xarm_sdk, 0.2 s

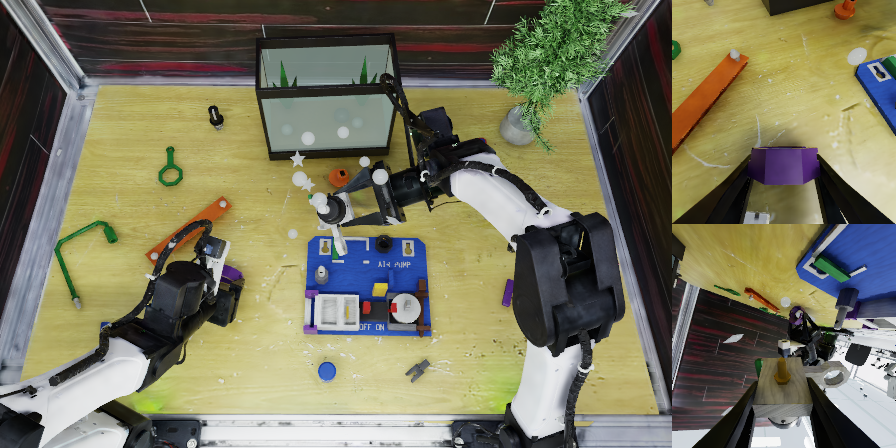R 358 -29 148, -16 91 -38, -90 -29 -32, 48. L 270 188 30, 66 -23 -71, -33 -95 0, 56. Camera 4 -5 857, 42 -1 -91, 0 -100 1
right.set_servo_cartesian([358.1, -28.6, 147.6, -139.9, 60.6, -36.0])
right.set_gripper_position(451)
left.set_servo_cartesian([270.1, 188.2, 29.9, 179.7, -44.7, -18.9])
left.set_gripper_position(532)

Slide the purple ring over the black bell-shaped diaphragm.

right.set_servo_cartesian([358.0, -28.5, 147.9, -139.9, 60.7, -35.9])
right.set_gripper_position(335)
left.set_servo_cartesian([283.0, 175.7, 57.1, 179.6, -47.2, -21.2])
left.set_gripper_position(466)
